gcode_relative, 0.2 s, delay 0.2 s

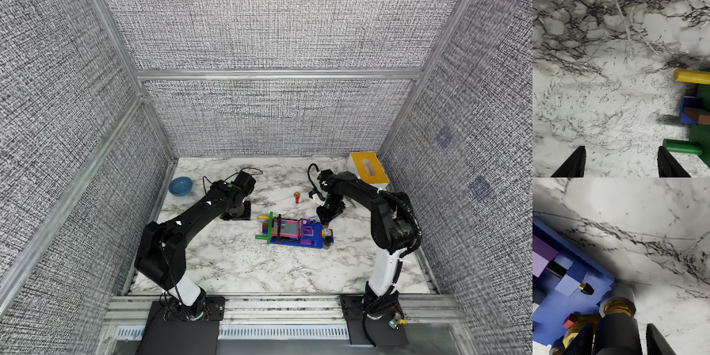R 321 -201 54, -9 1 -100, 57 -82 -7, 42. L 300 164 132, 25 1 -97, 0 -100 -1, 54. Camera -138 52 897, 64 0 -77, 0 -100 -1

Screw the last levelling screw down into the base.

T1 G91 G1 X0.1 Y-0.7 Z0.0 A1.7 B-0.9 C17.9 S42.0
T2 G91 G1 X0.0 Y0.0 Z0.0 A0.0 B0.0 C0.0 S54.1
